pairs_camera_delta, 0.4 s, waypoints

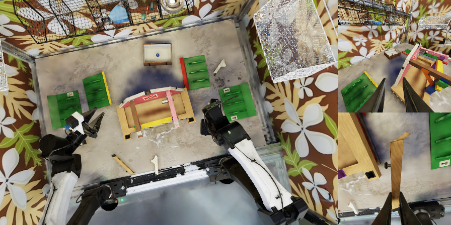R 175 57 755, -5 -4 100, 100 5 5, 13. L -282 -1 661, 58 -78 24, 81 57 -11, 34. Camera 867, 0 -8 -100

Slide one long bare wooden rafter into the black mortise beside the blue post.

R: position x=-58 y=+6 z=-121 rotation rx=+24.9 ry=-8.5 rz=+4.3 grip=-13 | L: position x=+0 y=+0 z=+0 rotation rx=+0.0 ry=-0.1 rz=-0.1
